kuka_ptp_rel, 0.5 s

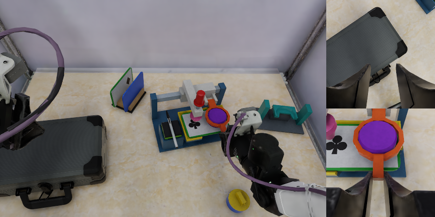R joints 17 84 23 46 5 1, 377 -206 106, 94 20 -28, 21 -98 -1, 14. L joints 2 63 83 -63 20 18, 269 267 321, 70 -32 -64, -43 -90 -1, 38. Camera 8 5 719, 61 -2 -79, -1 -100 2

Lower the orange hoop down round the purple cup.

R: PTP_REL {A1 0.10, A2 4.53, A3 -1.81, A4 7.69, A5 0.27, A6 0.17}
R: GRIP(11.3)
L: GRIP(38.5)
